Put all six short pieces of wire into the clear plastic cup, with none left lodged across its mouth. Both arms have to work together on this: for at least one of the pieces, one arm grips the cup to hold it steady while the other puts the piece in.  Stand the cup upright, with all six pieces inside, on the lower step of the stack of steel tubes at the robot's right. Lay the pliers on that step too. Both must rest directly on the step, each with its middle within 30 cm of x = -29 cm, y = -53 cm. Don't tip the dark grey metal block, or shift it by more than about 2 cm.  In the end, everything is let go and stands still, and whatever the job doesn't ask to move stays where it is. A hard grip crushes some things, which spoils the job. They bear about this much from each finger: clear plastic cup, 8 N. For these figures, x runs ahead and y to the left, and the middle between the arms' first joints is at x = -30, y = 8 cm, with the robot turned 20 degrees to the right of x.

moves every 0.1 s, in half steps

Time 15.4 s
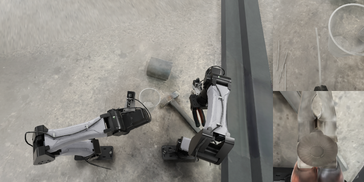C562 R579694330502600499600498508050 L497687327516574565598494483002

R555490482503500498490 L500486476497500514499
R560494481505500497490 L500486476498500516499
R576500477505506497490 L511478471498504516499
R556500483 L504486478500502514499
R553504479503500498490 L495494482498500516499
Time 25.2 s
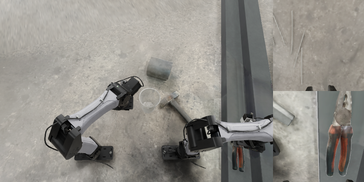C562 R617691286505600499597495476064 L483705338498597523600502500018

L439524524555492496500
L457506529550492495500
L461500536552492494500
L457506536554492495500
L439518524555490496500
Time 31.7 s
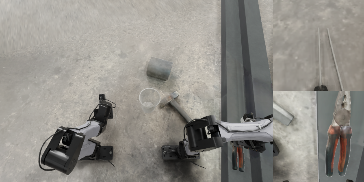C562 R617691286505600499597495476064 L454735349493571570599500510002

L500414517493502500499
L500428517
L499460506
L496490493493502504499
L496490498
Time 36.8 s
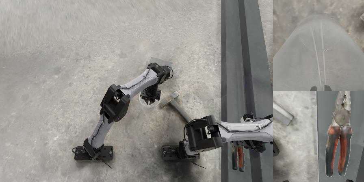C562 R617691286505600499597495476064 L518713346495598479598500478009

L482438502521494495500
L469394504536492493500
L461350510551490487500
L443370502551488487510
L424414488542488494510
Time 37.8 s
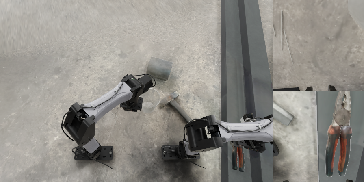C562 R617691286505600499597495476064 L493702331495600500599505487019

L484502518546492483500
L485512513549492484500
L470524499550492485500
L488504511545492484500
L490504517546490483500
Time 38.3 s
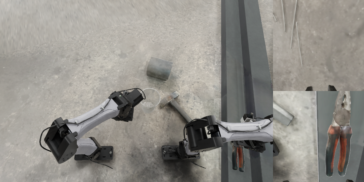C562 R617691286505600499597495476064 L483709325496599512599505490019

L486510515549490484500
L474522501550490485500
L486504512543490485500
L495500521545490484500
L499498523542490484500
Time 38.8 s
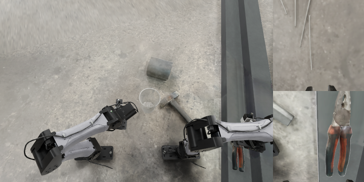C562 R617691286505600499597495476064 L476716320497597526600505493019

L493504514540490485500
L495496518539490486500
L504490524534490486500
L508486526532490486500
L508486526530490484500
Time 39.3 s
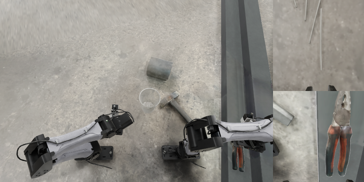C562 R617691286505600499597495476064 L470721316496594535600507495019

L508486523530492484500
L510486522529494485500
L510486522529494485500
L510486522526494485500
L510486522526492485500
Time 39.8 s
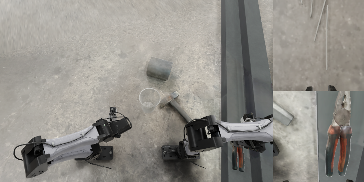C562 R617691286505600499597495476064 L468723315496592540600506496019

L515482526523494484500
L518480526522494485500
L519478528522494485500
L519478528522494485500
L521478527520496487500
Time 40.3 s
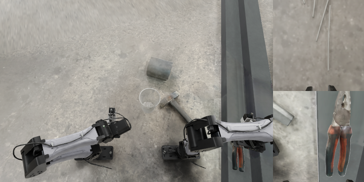C562 R617691286505600499597495476064 L468724315496591541600506497019

L521478527520496487500
L518482524518498488500
L514486517513498491500
L510492510508498494500
L503498505
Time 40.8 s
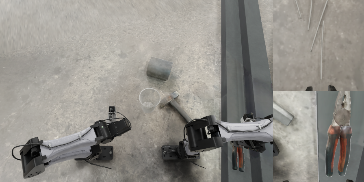C562 R617691286505600499597495476064 L470721318500587549600500499019

hold
hold
hold
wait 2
L498512501506502501500
L499522503513504501500
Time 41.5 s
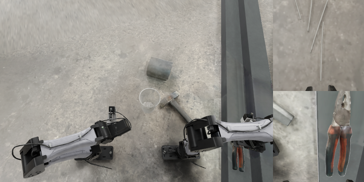C562 R617691286505600499597495476064 L470723318500587550600501498019

L500528507520504501500
L505524514524502496500
L508516519526500492500
L511512519526498492500
L513512515519498492500
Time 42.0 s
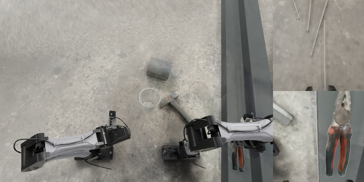C562 R617691286505600499597495476064 L469729318501581559600503495019

L511516512513496494500
L507520510508496494500
L506522508505498497500
L507522507
L509520506
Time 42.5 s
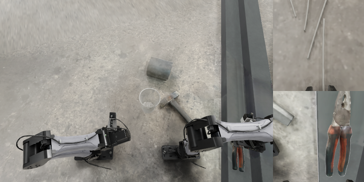C562 R617691286505600499597495476064 L469733319502578562600501496019

L508522504
L506520505
L507516503
L502516496
L497516492493502500488
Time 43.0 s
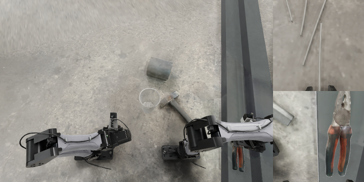C562 R617691286505600499597495476064 L471735321502575566600499497019

L496516491491502501488
L498516489491502501494
L500518486488504501500
L501516487490502500500
L499516488490502500500
L499514488490502500496
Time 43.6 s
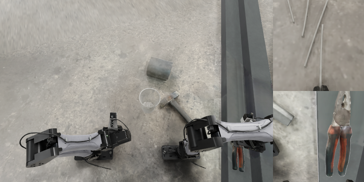C562 R617691286505600499597495476064 L470735322502574567600500497003

L499516488490502500500
L499514488490502500500
L499514488490502500500
L499514488490502500500
L499514488491502501499
L499514488491502501499
L500492493490502500499
L502470499490502500499
L502440506488502501499
L503412515492504503499
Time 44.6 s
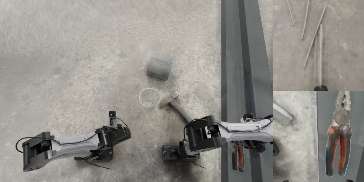C562 R617691286505600499597495476064 L471730323504575566600495499002

L500430510494506509499
L490464500495508513499
L487494492493508514499
L491496494493506512499
L495492496496504508499
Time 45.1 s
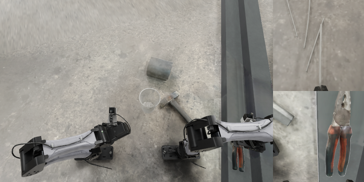C562 R617691286505600499597495476064 L471725323504576565600498497002

L497490499496502505499
L500490500
L503492501
L503496501
hold
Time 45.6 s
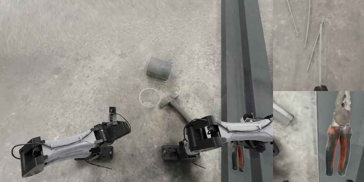C562 R617691286505600499597495476064 L471723323503577564600499496002

hold
hold
L512470497490500500499
L524442493480502499499
L539408486468504500499
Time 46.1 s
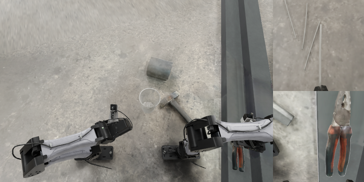C562 R617691286505600499597495476064 L474716324504580560600497496002

L539400476459506504499
L534402468451508509499
L526408460449508513499
L527412458445510515499
L529410457444510514499
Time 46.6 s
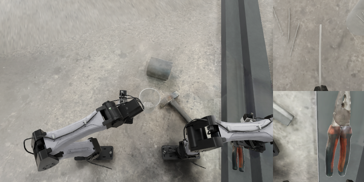C562 R617691286505600499597495476064 L487691323506592538600496494002

L536432471447510514499
L539456483451508514499
L539478490459508514499
L544498504466508511499
L547510516474508508499
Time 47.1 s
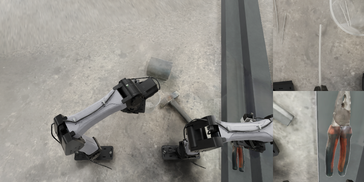C562 R617691286505600499597495476064 L499681326503599517600499491002

L551520526477508506499
L556526532482506505499
L558528536485506503499
L558530536488506503499
L552542537483506504499
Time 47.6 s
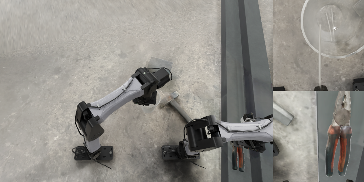C562 R617691286505600499597495476064 L511686336501600510599500488002

L548556535478504503499
L539564532475504505499
L526576521469504504499
L517582510465504505499
L507574500466502504499
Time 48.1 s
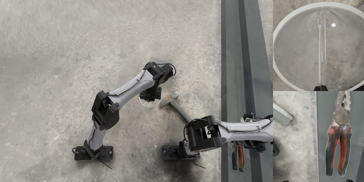C562 R617691286505600499597495476064 L517699344497600495599502487002

L509572499468502502499
L509570496470502501499
L509562496471502500499
L507556496474502501499
L507536493482502498499
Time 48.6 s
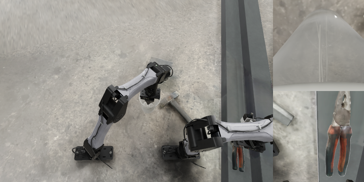C562 R617691286505600499597495476064 L518711346495598480599502486002

L505518489487502499499
L505510487492500498514
L505508489492500498508
L504510488490500500505
L502510489491500501500
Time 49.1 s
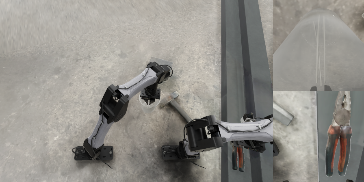C562 R617691286505600499597495476064 L518711345496597478599500486009

L500510490493500500500
L499508491494500502500
L497504492
L496504493
L494504495
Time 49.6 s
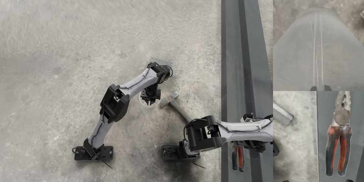C562 R617691286505600499597495476064 L519712345497597476599500486009

L492484498508500502500
L491464501519502499500
L485436506534504496500
L478404515550504492500
L456382513553506489500
L432382510548508489500
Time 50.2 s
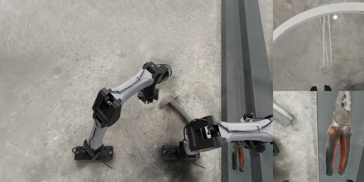C562 R617691286505600499597495476064 L515704343498599486599500483009

L416428504540506492510
L412472499537508494510
L416498501535508495506
L432510507538508491500
L443516512543508488500
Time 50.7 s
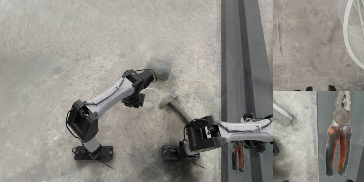C562 R617691286505600499597495476064 L495700335499600499598501479019

L446520513544508487500
L450522515546508486500
L451524516548508485500
L452524518548506485500
L452524518548506485500
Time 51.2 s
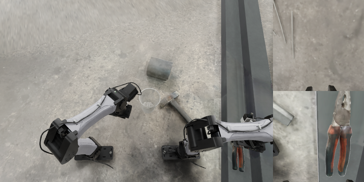C562 R617691286505600499597495476064 L481710328502599511597501474019

L453524520548506485500
L456522520546506486500
L462518523544506487500
L470510527543506488500
L476506528539504490500
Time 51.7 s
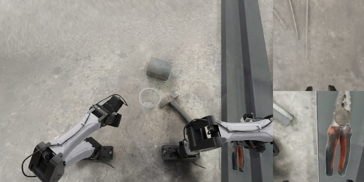C562 R617691286505600499597495476064 L470718324508597523596499471019

L482500531535504491500
L491494533532502493500
L494492531529502493500
L496490529527502494500
L493492529527500494500
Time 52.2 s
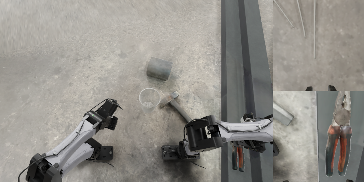C562 R617691286505600499597495476064 L466721323511595530595499469019

L495492528524500493500
L495492528524500493500
L496492527524500493500
L501490526524500493500
L505486528522500493500
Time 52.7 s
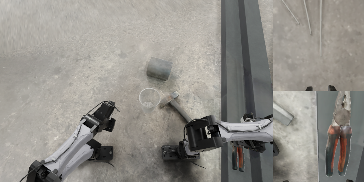C562 R617691286505600499597495476064 L463723322511594533595500468019

L507484532522498493500
L507484532522498493500
L511484531522498493500
L510482529520498494500
L509484528517498493500
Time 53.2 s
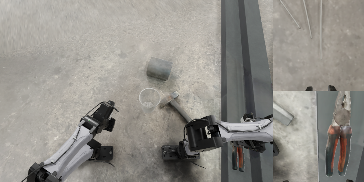C562 R617691286505600499597495476064 L464722324513592537595499468019

L506488523514498495500
L504492517511498498500
L501496509
L499498506
hold
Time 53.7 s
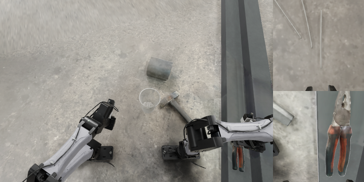C562 R617691286505600499597495476064 L464721326514590542595499469019

hold
hold
hold
hold
L503512508508500497500
L508524519517500493500
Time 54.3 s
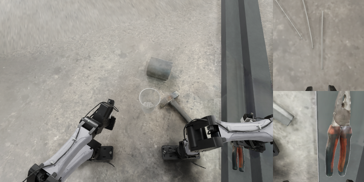C562 R617691286505600499597495476064 L464722327514589543595500469019

L512530525525500490500
L517524536531500489500
L522512543533500488500
L522506543533500488500
L520504537525500488500
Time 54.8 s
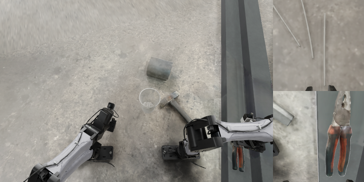C562 R617691286505600499597495476064 L465731330517583554595501469019

L519506528518500490500
L515508522514500493500
L512512518510500493500
L511516512507500496500
L511516512505500497500
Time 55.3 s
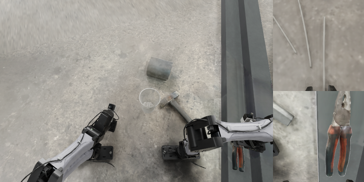C562 R617691286505600499597495476064 L466735332518579558595500469019

L511514512507500496500
L508518509505500497500
L506516501
L503516493
L499518488493502500488
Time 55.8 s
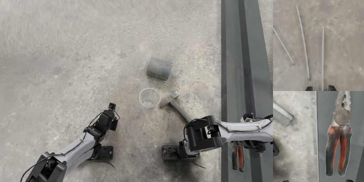C562 R617691286505600499597495476064 L467735335520575563595500470015

L498518487493502500488
L498518487491502501494
L500518486491502501500
L499518484491502501500
L497518485491502501500
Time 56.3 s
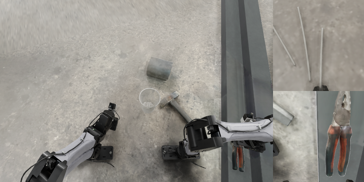C562 R617691286505600499597495476064 L467735335519575564596500470003

L497516485491502501496
L497516485491502501500
L499516484491502501500
L499516484491502501500
L497516485491502501500
L497516485491502501499
L497516485491502501499
L499494488491502501499
L501470494491502501499
L506438505491502501499
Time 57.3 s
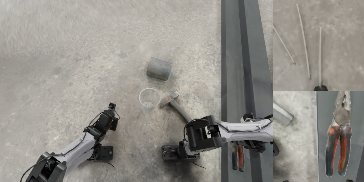C562 R617691286505600499597495476064 L467735334519577561595500470002

L507410514494502502499
L509418520
L508438519506502498499
L502466511
L505468514508502497499
